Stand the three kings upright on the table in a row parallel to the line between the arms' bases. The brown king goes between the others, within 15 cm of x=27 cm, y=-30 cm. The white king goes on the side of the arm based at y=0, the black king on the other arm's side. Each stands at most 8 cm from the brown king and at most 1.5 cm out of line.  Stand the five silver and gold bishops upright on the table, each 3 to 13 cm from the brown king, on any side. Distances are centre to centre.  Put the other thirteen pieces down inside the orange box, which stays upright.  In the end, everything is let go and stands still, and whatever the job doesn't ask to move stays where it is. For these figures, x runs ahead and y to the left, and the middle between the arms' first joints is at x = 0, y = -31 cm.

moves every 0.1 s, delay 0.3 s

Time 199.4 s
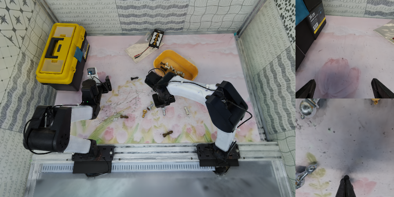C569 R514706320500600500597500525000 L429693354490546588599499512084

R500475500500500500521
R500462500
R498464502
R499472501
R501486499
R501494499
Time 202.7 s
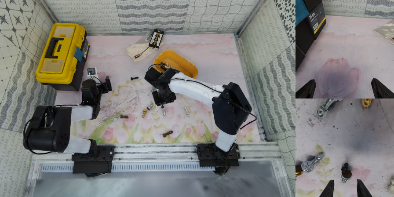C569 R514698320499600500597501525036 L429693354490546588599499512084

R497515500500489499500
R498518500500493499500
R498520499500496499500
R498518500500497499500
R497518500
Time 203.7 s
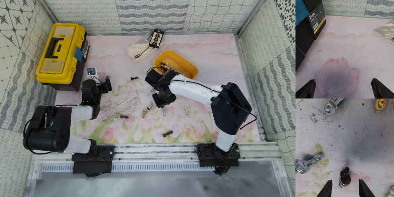C569 R514702320498600501593501537039 L429693354490546588599499512084

R499514499498499497500
R499513499498499497500
R498512499
R498511500
R497511500
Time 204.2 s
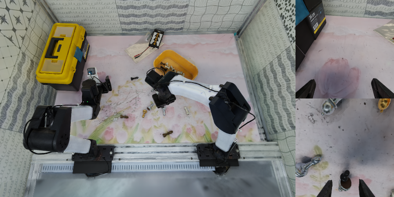C569 R514703320498600501593501537039 L429693354490546588599499512084

R497510500
R497510500
R497510500
R497510500
R497510500
R497509500
R497504501
R497500502
R497499502
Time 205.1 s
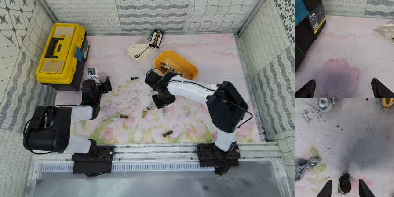C569 R514706320500600499593500538039 L429693354490546588599499512084

R498499502
R498499502
R498499502
R498499502
R498499502
R498499502
R498499501
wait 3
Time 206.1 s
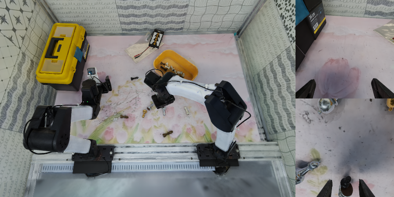C569 R513706320500600500592500538039 L429693354490546588599499512084

hold
R501501501501500500461
R501500500501500500461
R501500500500500500485
hold
hold
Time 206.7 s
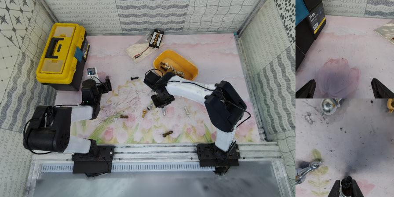C569 R513706320500600501592500538000 L429693354490546588599499512084

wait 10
R501500499500500500530
R501500499500500500530
R501500499500500500519
hold
hold
hold
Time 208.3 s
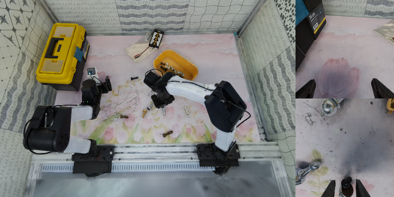C569 R513706320500600501592500539030 L429693354490546588599499512084

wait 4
R500500501500506501500
R500501501500512501500
R501501501501517501500
R500501501501520501500
R500500502501521501500
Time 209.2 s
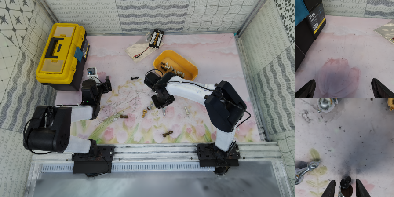C569 R514707320501600500593499536030 L429693354490546588599499512084

R499499503501522501500
R498502503501516501500
R498505503501511501500
R498507503501507501500
R499507502501504501500
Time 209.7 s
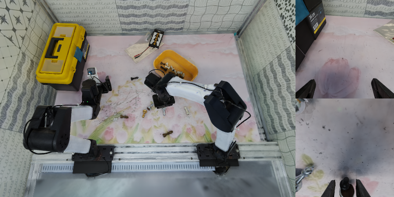C569 R514708319501600500599499516030 L429693354490546588599499512084

R499507502501503501500
R499506502
R498504503
R498502503
R499502502
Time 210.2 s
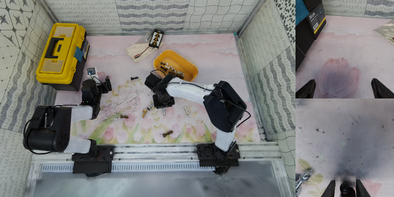C569 R514709319501600500599499513030 L429693354490546588599499512084

R499502502
R499502502
R499502502
R499502502
R499502502
R499502502
R499502502
R500502501
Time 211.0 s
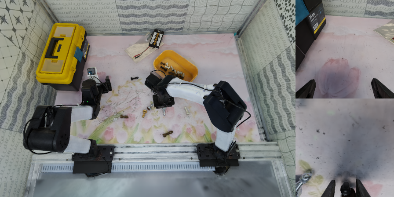C569 R514709319500600501599500512030 L429693354490546588599499512084

R500502501
R500502501
R500502501
R500502501
R500502501
R500502501
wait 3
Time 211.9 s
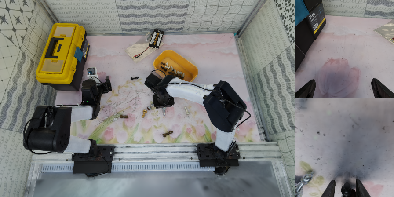C569 R514709319500600501599500511030 L429693354490546588599499512084

hold
hold
R499499501500500500470
R499499501500500500470
R499499501500500500488
R500499500500500500488
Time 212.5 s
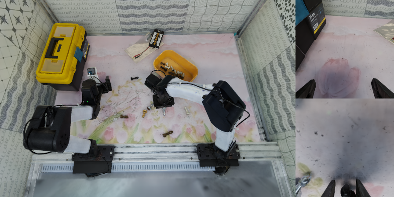C569 R514710319500600501599499511013 L429693354490546588599499512084

R500499500500500500488
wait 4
R500495501
R500492502
R500484505
R500478506
R501482503
R503489499
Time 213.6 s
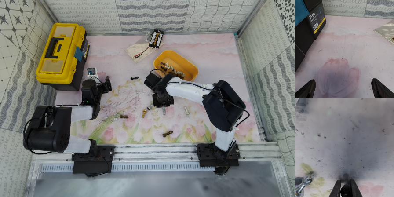C569 R513708321500600501599500510013 L429693354490546588599499512084

R505495495
R504496496
R503496497
R502496498
R502496498
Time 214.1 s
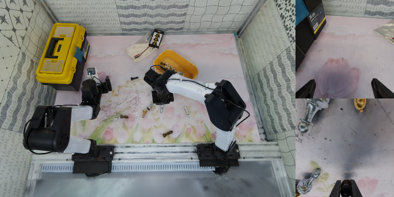C569 R513705322500600501600500509013 L429693354490546588599499512084

R502496498
R502496498
R502496498
R502496498
R502496499
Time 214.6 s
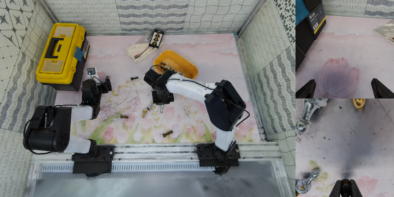C569 R513705322501600500600499510013 L429693354490546588599499512084

R501496499
R501496499
R500496499
R500496500
R500496500
R500496500
R500496500
R500496500
R500496500
R500496500
R500496500
R500497500
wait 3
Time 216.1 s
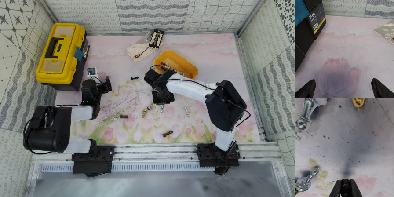C569 R513704322500600501599499510013 L429693354490546588599499512084

hold
R501498499
R501494499
R501489499
R500485500
R498487502
R497490503
R497494503
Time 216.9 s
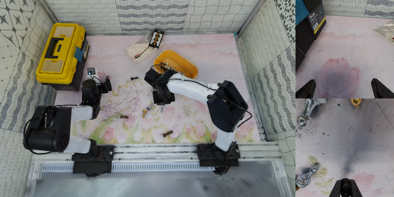C569 R514702321501600500599499511013 L429693354490546588599499512084

R497496502
R497496503
R496496503
R496496503
R496496503
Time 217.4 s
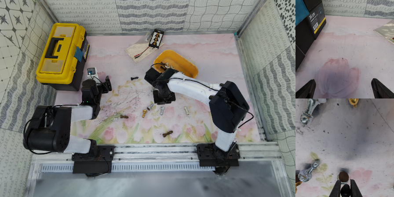C569 R514701321502600500599498511013 L429693354490546588599499512084

R496496503
R496496504
R496497503
R497498502
R499499501
R498499501
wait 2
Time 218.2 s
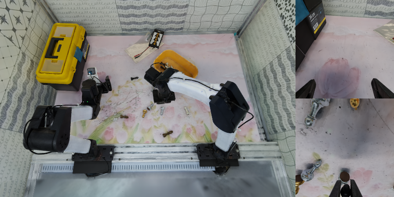C569 R514700322501600500599499511013 L429693354490546588599499512084

R499499501
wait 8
R499492500
R499484500
R504470512502497501490
R510460522504495501490
R517467532506492500490
R522478536507490499490
R524491536506487497490
R518498526504489497490
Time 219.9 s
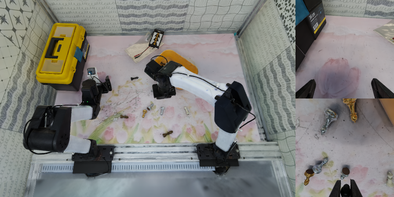C569 R514688329496600506599503513013 L429693354490546588599499512084

R515500529505488498490
R514504533506487498490
R516505541507486498490
R512507536506489499490
R510512537506489499490
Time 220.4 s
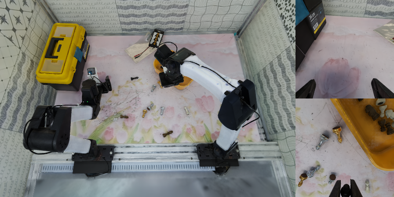C569 R522683340495599512597502525013 L429693354490546588599499512084

R510516538506488499490
R511517545507487499490
R508516538506489499490
R507519538507489500490
R506523538507488501490
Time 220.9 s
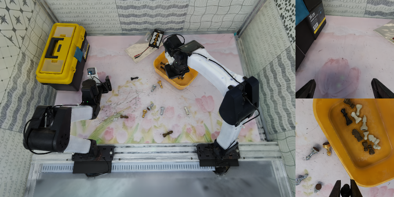C569 R528682355493598521593499536013 L429693354490546588599499512084

R508528544507487501490
R506527536505490501490
R502532530504491501490
R497534523504491502490
R496538521504492503490
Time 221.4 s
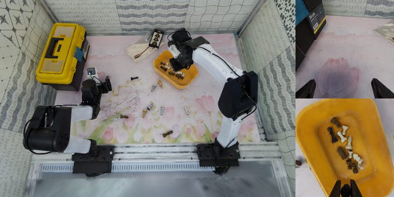C569 R535686368491596528589495545013 L429693354490546588599499512084

R497539515501494502490
R499540509499497501490
R497537506
R496535503
R496534502
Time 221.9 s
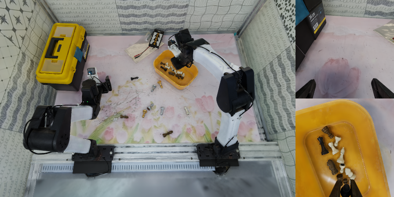C569 R535692375488594532586493551013 L429693354490546588599499512084

R497533501
R497531500
R497530499
R497531499
R497532498497499501490
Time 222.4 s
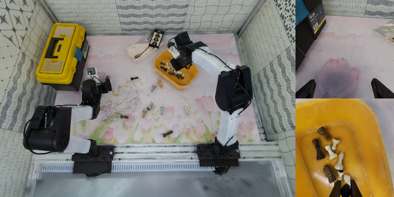C569 R535697375488594533585493551013 L429693354490546588599499512084

R498530498497499501490
R498527498497499501490
R498525499497499501490
R498524498497499501490
R498524498497499501514
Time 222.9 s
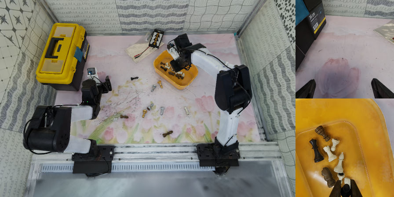C569 R535699376488593533585493552013 L429693354490546588599499512084

R498524498497499501512
R498524497497499501510
R498524497496499501500
R499524497496499501500
R499523497496499501500
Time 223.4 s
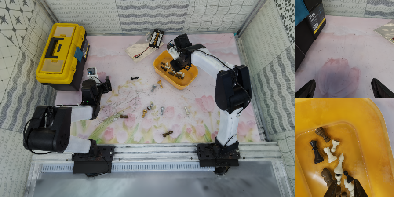C569 R535699376487593534585493552025 L429693354490546588599499512084

R499523497496499501500
R499523497496500501500
R499523497496500501500
R499523497496500500500
R499523497496500500500
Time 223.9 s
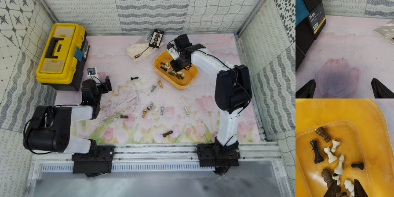C569 R535699376487593534585493552025 L429693354490546588599499512084

R499523497496500500500
R499523497497500501500
R499523497497500500500
R499520497497500501500
R498516498
R498514499
R498514499
R499514498
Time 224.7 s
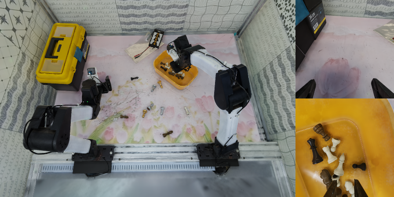C569 R535702375487594533585493552025 L429693354490546588599499512084

R499514498
R499514498
R499514498
R499514498
R499513498
R499509499
R499504500
hold
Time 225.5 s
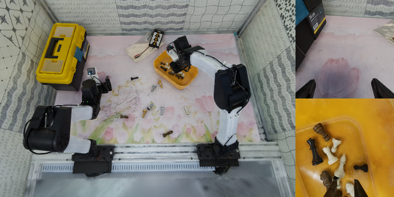C569 R534704375487594532585494553025 L429693354490546588599499512084

hold
hold
hold
R500492500 L500491500500500500460
R500484500 L500483500500500500460
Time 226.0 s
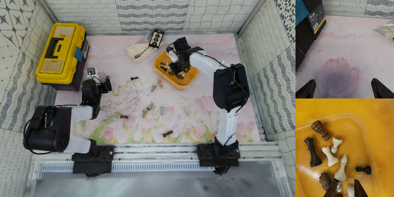C569 R534705375486594531585495553025 L429693354490546588599499512084

R502470498 L503478496498504502465
R503455497 L506477493497508504485
R504446498 L508486489494511505492
R512444489 L510498485491514507500
R520445480503500502500 L511506484489515507500
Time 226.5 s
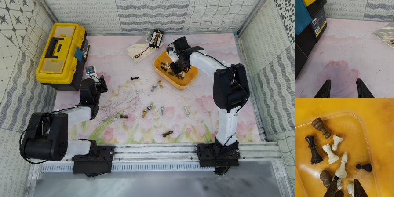C569 R535704374487595529585495553025 L429686353491545589599499510031

R526451471 L512507483489516508500
R521465475 L510505488492513506500
R520475473 L510503488493513506500
R521482470500498501500 L511503488493514506500
R527482463 L512502486493516507500
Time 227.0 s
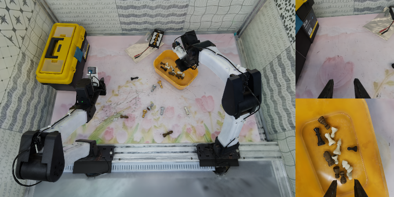C569 R542689368486594531586496550025 L432686347501553585600507494030

R521478474502498502500 L509499489495513506500
R520477476504498502500 L509500488494514506500
R521481474503498502500 L510501487494514506500
R526486466502498501500 L511501485493516506500
R520485476503498501500 L510501488495513505500
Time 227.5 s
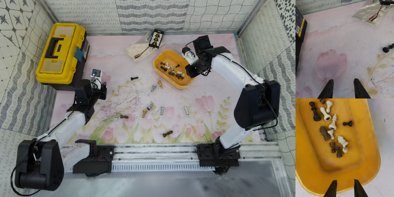C569 R551686358486595529587498550025 L435687343510560580597513479030

R519484475503497501500 L510501487494514505500
R520485473502497502500 L511502486494515506500
R526487466501497502500 L512500484493517506500
R519488473502497501500 L510499488495513505500
R518488472502496501500 L512500485494515505500
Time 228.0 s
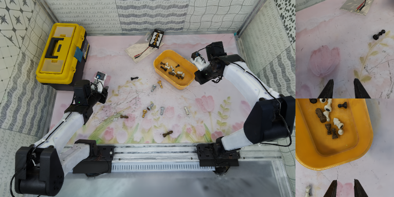C569 R561685347485595529587499549025 L438689338517566573592517463030

R519490469501496501500 L514502481492517507500
R519491470500497501500 L513501482493517506500
R518490471501497501500 L516501479492520507500
R515491472501496502500 L518504475490523508500
R513492475500496502500 L520505471489526509500
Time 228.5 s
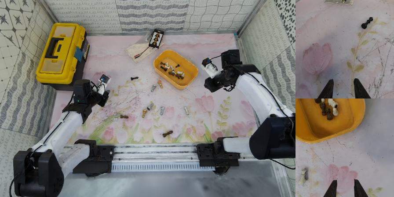C569 R572683337484594529588500548025 L441689333522573564583520448030

R508492479500496501500 L520505469488527510500
R500493487500495501500 L520507467487527510500
R497495490500496501500 L519509465485527510500
R497495492500497501500 L518510464485526510500
R497495493 L517509464485526510500
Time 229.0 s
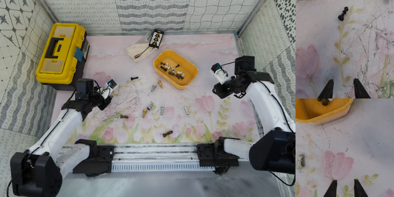C569 R578682330483594529587501548025 L446690326528582549563523426030

R498494493 L516508464485526511500
R498494494 L515507465485526511500
R498494494 L513508465486525512500
R498494494 L510508465486524512500
R498494495 L504506473489517509500
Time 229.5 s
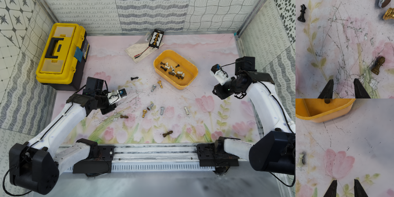C569 R578682330482594528587502550025 L454692316530592527534516407030

R497494495 L503506475490515509500
R497494495 L503505477491514508500
R497494495 L503504479491513507500
R497494495 L501505482492510506500
R497494495 L500505485493509506500
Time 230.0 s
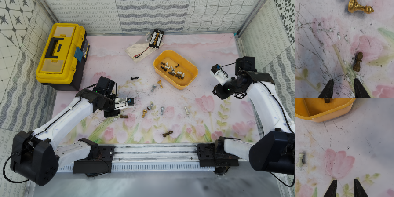C569 R578682330482594528587502550025 L458695308524596510509508401030

R498494495 L500506484493508506500
R498496497 L500504487494507505500
R499498498 L498505490495504503500
L498506492496503502500
L497508492496502502500
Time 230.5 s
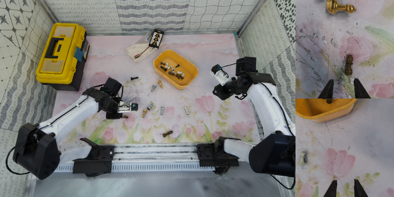C569 R578681328482594529586502550025 L460697305520598503499504400030

L497508492496502502500
L497507491496502502500
L496505490496502502500
L496505490496502502500
L496505489496502502500
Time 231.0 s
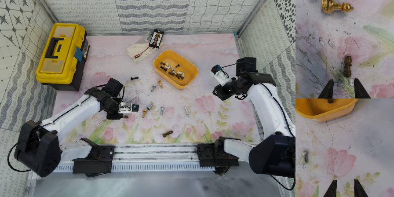C569 R578681328481594528586502551025 L460698305520598502498503400030

L496505489496501502500
L496504490496501502500
L496504490496501502500
L496503490496501502500
L496503490496501502500
L496503490496501502500
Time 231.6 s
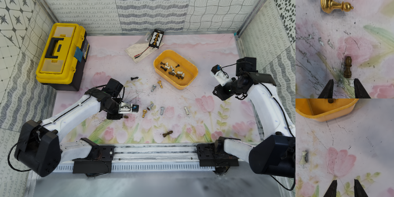C569 R578681328481594528586502551025 L460699305519598502497503400030

L496503490496501502500
L496503490496501502500
L497503491496501502500
L498503492497501501500
L498502494497501501500
L498502495
L499501496
L499501496
L499501496
L499501496
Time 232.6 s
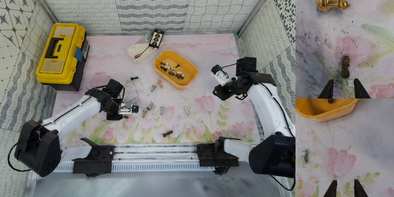C569 R578681328481594528586502551025 L460699304519598501497502400030

L499501496
L499501496
L500500498
hold
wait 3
L502504500500502500500
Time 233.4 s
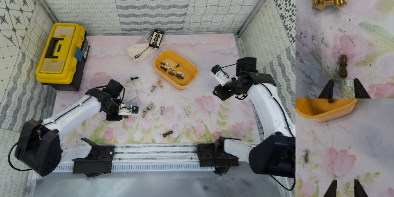C569 R578681328481594528586502551025 L459699303518598499496500400030

L502509501500503500500
L503514501500505499500
L504516502501505499500
L504512502502504498500
L504510503502502498500
L504509504502501498500
L504510503
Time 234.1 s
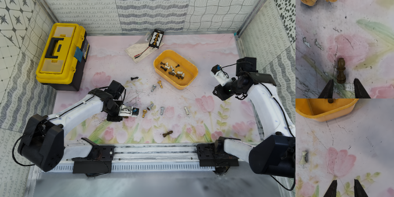C569 R578681328481594528586502551025 L459704302516599496492498400030

L503508502
L503508502
L503509502
L502508502
L502507501
